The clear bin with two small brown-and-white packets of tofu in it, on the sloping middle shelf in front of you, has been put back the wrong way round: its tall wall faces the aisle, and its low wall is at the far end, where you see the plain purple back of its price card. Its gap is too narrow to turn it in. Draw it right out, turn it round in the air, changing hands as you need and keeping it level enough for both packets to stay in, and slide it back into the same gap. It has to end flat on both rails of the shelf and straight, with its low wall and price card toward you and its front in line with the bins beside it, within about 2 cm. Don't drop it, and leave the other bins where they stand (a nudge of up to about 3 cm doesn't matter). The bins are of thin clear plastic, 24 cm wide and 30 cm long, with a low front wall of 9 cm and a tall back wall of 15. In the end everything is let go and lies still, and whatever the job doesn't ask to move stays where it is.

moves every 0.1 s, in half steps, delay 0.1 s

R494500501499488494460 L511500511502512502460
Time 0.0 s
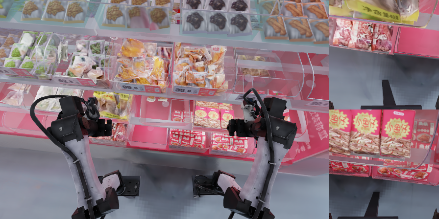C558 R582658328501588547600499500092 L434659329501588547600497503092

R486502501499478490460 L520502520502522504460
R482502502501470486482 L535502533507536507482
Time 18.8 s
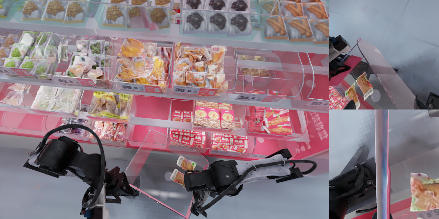C558 R540698274488599495414492551005 L472651261563566459422552465051

R483496536520520504496 L495540492493494531500
R487496535520512504496 L499532490494496525500
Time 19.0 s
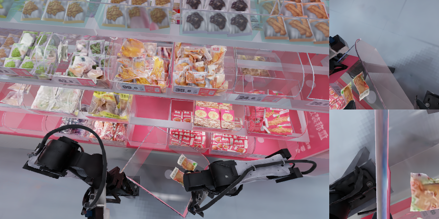C558 R540698274488599495417493555005 L472653260559569458420547464051

R487496535522506504496 L499526492496496518500
R489496535522504502496 L498520498497496512500
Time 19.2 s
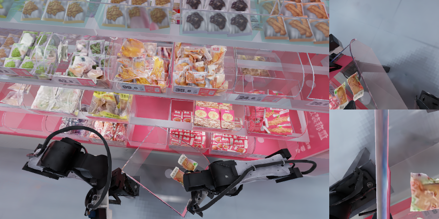C558 R540698274488599495417493555005 L472654259557570457418544464051

R489496535522504502496 L498512502499494508500
R491498533520504502496 L501506506
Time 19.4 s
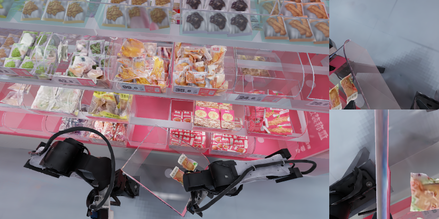C558 R539697274488599497417491555005 L472655259555571457417541462051

R495500529518504502496 L503504506
R496500524514502503496 L502502504
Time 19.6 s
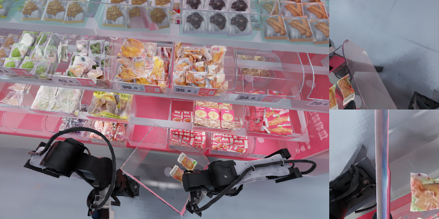C558 R539697276487599500417489555005 L471655259555572457417540461051

R498500518510502501496
R499500512506502501496
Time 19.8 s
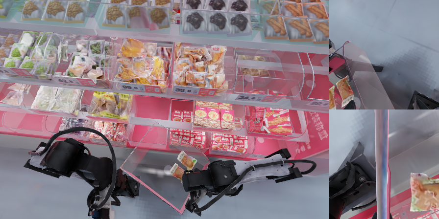C558 R538697277486599503418487556005 L472655260555572458417541461051

R499500506
hold
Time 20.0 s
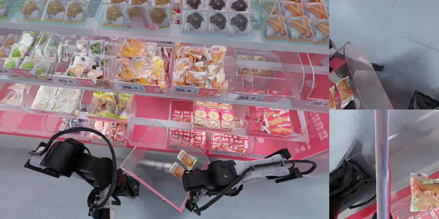C558 R538697278486599504418486556005 L472656260555572459417541461051

hold
hold
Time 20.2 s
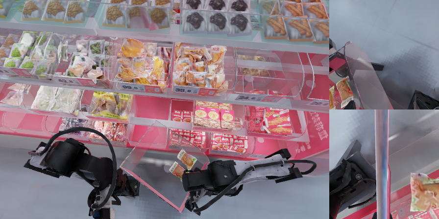C558 R538697278486599505418486556005 L472656260555572459417541461051

hold
R491500507498516504496
R479498512499530510496
R468498519499544512496
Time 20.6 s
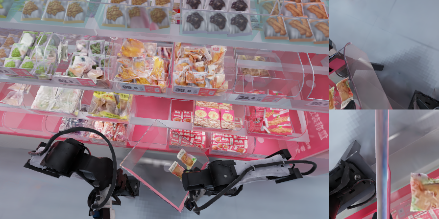C558 R535697279482598505423483562005 L472656260555572459417541461051

R464498523499552512496
R461500530501556510496
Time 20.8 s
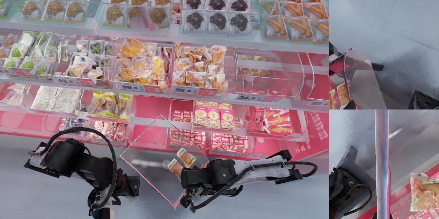C558 R532697280480598507432481571005 L472656260555572459417541461051

R457498534503556510496
R450496541505556508496
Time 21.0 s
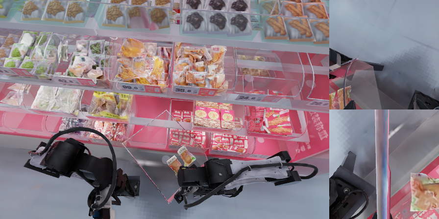C558 R529697282479597509440480578005 L472656260555572458417541461051

R444496545507554505496
R441498554509554505496
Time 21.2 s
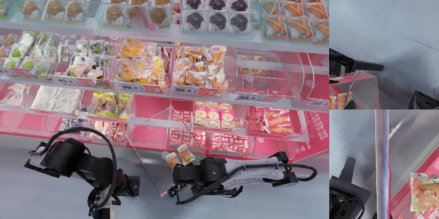C558 R522697285479597513456479587005 L472656260555572458417541461051

R439498560510552503496
R444498568512550503496
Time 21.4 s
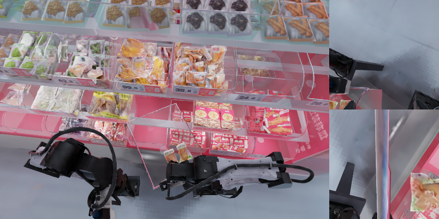C558 R516698289480597516468478592005 L472656260555572458417541461051

R447498573512548503496
R465496559512536501496
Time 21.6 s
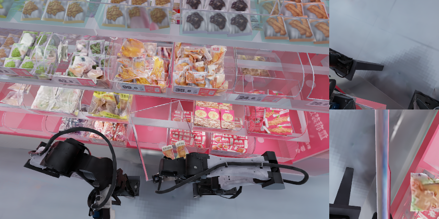C558 R511698294481596519479477595005 L472656260555572458417541461051

R468496565514530501496
R467496571514528501496
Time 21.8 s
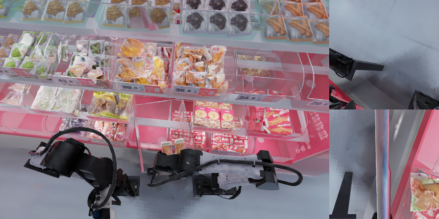C558 R508698297481596520485477596005 L472656260555572458417541461051

R465496576516526499496
R471496581518524496496
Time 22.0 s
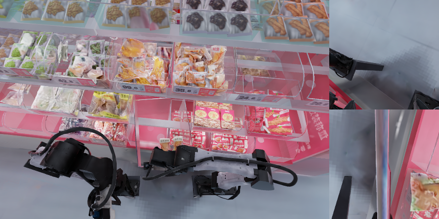C558 R504698302482596523493475597005 L472656260555572458417541461051

R476494587518522496496
R476492589520522496496
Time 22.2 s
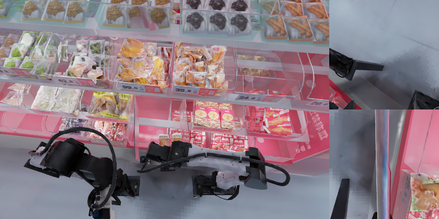C558 R500698309483595526500474596005 L472656260555572458417541461051

R485490594520518496496
R491488597520512494496
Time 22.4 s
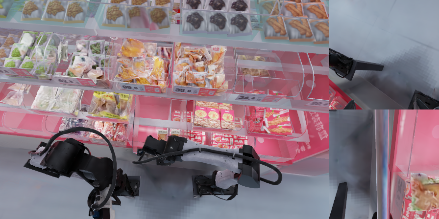C558 R497698316484594529506472596005 L472656260555572458417541461051

R497486597520510494496
R503486598519506490496
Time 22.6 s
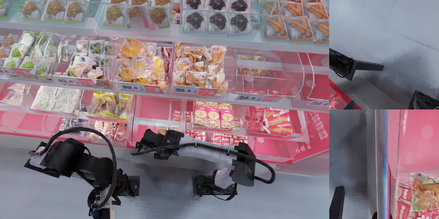C558 R496698324485594531511470595005 L472656260555572458417541461051

R509484598517502490496
R511482597517500488496
